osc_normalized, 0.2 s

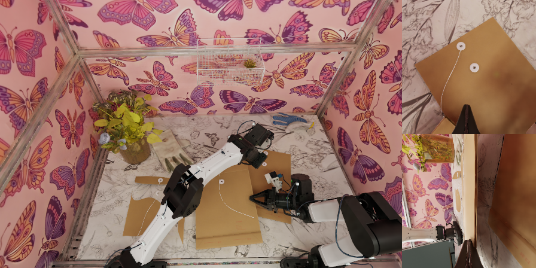R 234 -123 76, 25 91 -32, -2 -33 -94, 3. L 399 -155 110, 36 -41 -84, -76 -65 -1, 0. Camera -111 69 904, 63 1 -78, -1 -100 -2

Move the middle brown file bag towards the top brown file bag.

[-0.002, 0.006, -0.025, -0.006, -0.006, -0.003, 1.00, 0.000, 0.000, 0.000, 0.000, 0.000, 0.000, 1.00]
